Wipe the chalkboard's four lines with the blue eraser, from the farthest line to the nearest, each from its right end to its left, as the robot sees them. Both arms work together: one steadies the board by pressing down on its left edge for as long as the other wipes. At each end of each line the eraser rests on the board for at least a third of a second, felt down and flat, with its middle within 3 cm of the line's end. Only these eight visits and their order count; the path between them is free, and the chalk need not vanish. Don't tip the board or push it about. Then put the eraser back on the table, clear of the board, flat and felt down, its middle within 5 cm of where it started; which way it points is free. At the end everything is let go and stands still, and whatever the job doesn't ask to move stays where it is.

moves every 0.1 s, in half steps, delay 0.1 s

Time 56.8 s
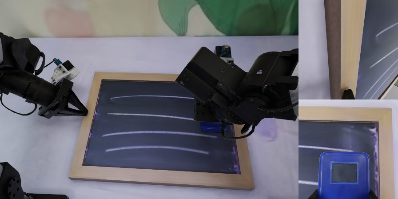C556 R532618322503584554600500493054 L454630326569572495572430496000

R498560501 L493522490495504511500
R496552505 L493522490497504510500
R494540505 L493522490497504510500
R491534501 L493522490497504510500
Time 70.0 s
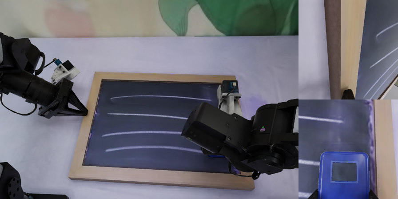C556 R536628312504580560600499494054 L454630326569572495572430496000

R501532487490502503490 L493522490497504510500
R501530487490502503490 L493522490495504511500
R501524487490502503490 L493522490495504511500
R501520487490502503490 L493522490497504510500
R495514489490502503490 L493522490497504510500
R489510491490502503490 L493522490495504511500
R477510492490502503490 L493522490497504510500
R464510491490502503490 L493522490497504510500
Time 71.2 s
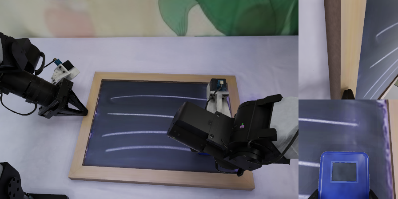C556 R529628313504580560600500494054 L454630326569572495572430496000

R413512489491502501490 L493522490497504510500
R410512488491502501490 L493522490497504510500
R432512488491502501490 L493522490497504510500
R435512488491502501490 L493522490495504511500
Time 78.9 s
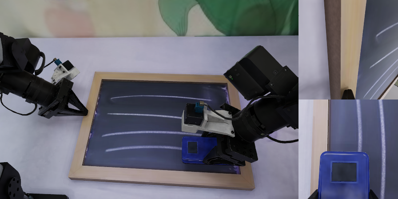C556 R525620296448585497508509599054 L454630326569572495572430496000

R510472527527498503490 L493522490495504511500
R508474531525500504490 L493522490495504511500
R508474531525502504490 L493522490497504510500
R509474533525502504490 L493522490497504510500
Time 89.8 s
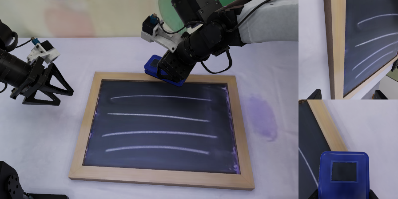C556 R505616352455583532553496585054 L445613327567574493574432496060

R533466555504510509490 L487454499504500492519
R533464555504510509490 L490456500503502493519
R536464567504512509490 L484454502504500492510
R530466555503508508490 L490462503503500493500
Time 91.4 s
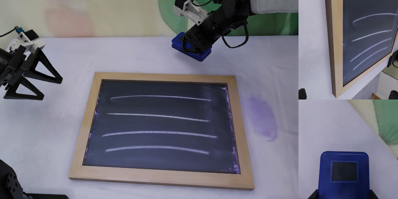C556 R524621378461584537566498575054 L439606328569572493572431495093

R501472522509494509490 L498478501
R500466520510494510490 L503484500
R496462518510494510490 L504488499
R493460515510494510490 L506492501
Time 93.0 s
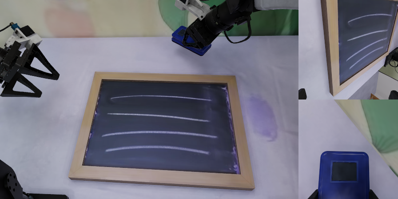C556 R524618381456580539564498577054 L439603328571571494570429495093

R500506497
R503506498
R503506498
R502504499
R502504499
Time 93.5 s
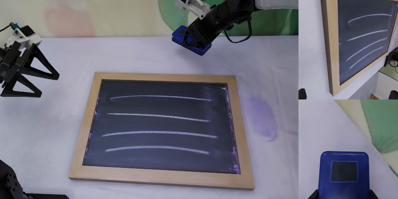C556 R524618381456581539564498577054 L439603328571571494570429495093

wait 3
R501516502
R501530504
R502552506501500502490
R503574508
R505590504501500502490
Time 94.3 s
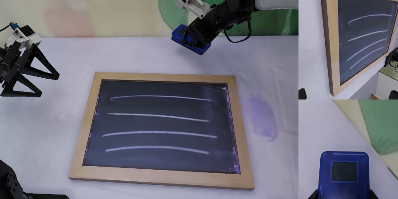C556 R524618382455579541564497577054 L439603328571571495570429495093

R506596505
R506584505
R505570506
R502556503
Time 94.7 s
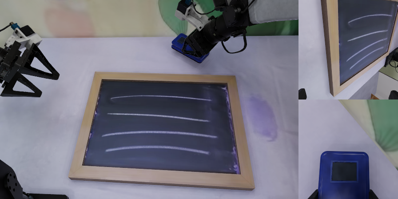C556 R524627382455579541565497576054 L439603328571571495570429495093

R503552498
R502542496
R501534494
R503534493496498501527
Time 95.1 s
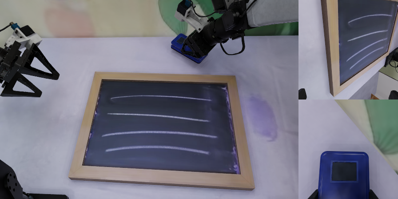C556 R524628384455578543565495576054 L439603328571571495570429495093

R503534493496498501527
R503534493496498501524
R503536490493498500500
R505538489493498500500
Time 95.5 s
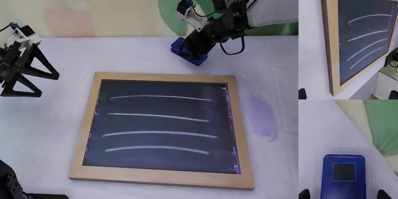C556 R524628384454577544565495576080 L439603328571571495570429495093

R505536489492498499500
R508524487493500497500
R509504486
R515472479
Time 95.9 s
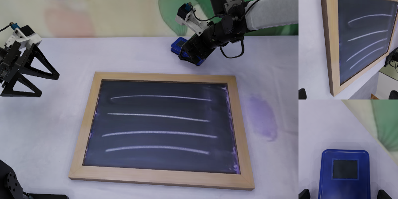C556 R525632383454579541564497576080 L439603328571571495570429495093

R523446474
R534410458503500500508
R540378449506498501508
R540368436507498503508
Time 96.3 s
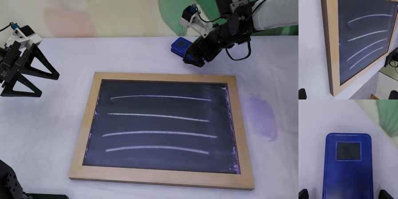C556 R529629379455580540565499576085 L439603328571571495570429495093

R538376426
R532414428498498501506
R523444436
R514472458493498497500
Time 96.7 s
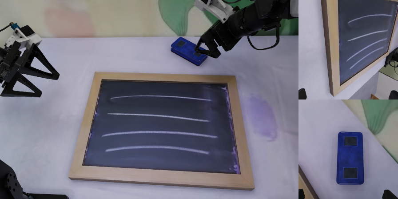C556 R534611371454577544565496576093 L439603328571571495570429495093

R508488470493498497500
R505488479
R502484486
R502484489
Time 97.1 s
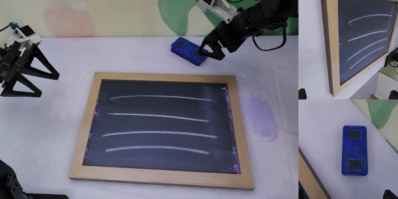C556 R535610367454579541565498576094 L439603328571571495570429495093

R502482489
R501482492
R501484494
R500492497
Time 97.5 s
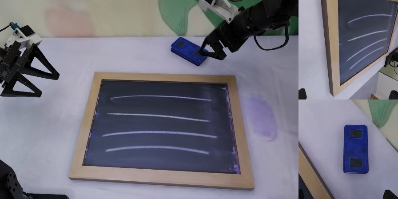C556 R536609366454579541564498576094 L439603328571571495570429495093

hold
hold
hold
hold
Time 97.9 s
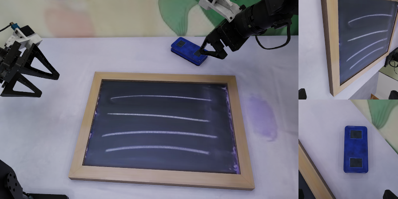C556 R536608366454579541564498577094 L439603328571571495570429495093

hold
hold
hold
hold
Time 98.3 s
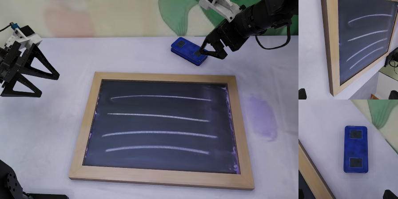C556 R536608366454579541564498577094 L439603328571571495570429495093

hold
hold
hold
hold
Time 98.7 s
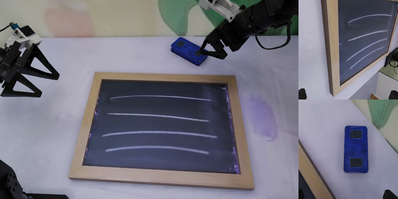C556 R536608366454579541564498577094 L439603328571571495570429495093

hold
hold
hold
hold
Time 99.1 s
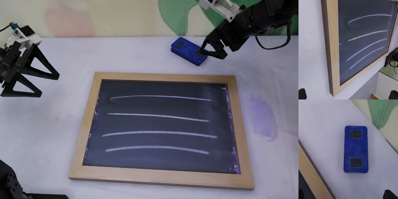C556 R536608366454579541564498577094 L439603328571571495570429495093

done
